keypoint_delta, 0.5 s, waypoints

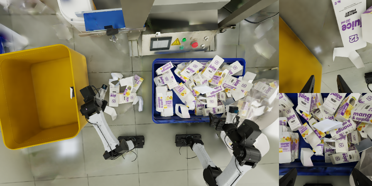R 485 749 -203, -1 89 45, 100 0 1, 95. L -197 906 -158, -10 99 -11, 91 5 -41, 39. Camera 1063, 6 99 -11, 100 -6 0

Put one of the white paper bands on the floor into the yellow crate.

R500500500 L503510494507493482516502480
